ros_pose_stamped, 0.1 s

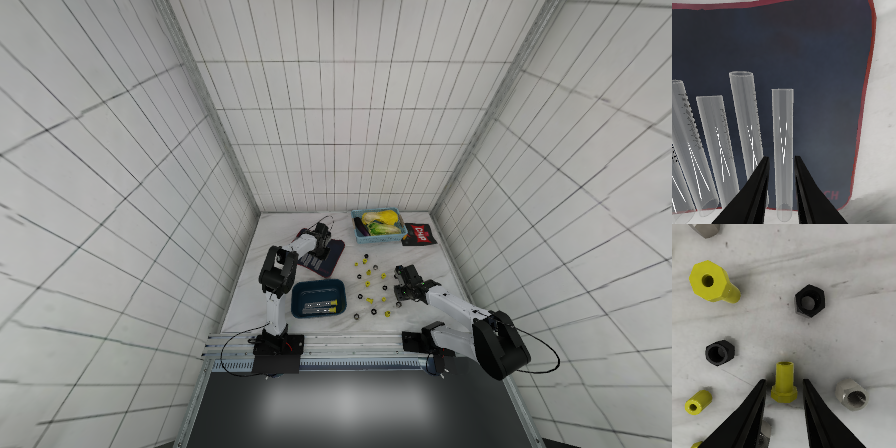R 212 -235 14, 33 6 -94, 20 -98 0, 37. L 402 146 31, 23 -11 -97, -43 -90 0, 24. Camera -126 69 923, 64 0 -76, -1 -100 0
right_pose: {position: {x: 0.2120, y: -0.2351, z: 0.0143}, orientation: {x: -0.980, y: -0.098, z: -0.171, w: 0.015}}
right_gripper: {position: 0.0374}
left_pose: {position: {x: 0.4025, y: 0.1460, z: 0.0313}, orientation: {x: 0.967, y: -0.220, z: 0.122, w: 0.027}}
left_gripper: {position: 0.0238}

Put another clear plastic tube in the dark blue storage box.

right_pose: {position: {x: 0.2091, y: -0.2359, z: 0.0123}, orientation: {x: -0.981, y: -0.099, z: -0.164, w: 0.014}}
right_gripper: {position: 0.0365}
left_pose: {position: {x: 0.4042, y: 0.1438, z: 0.0244}, orientation: {x: 0.968, y: -0.218, z: 0.122, w: 0.027}}
left_gripper: {position: 0.0237}
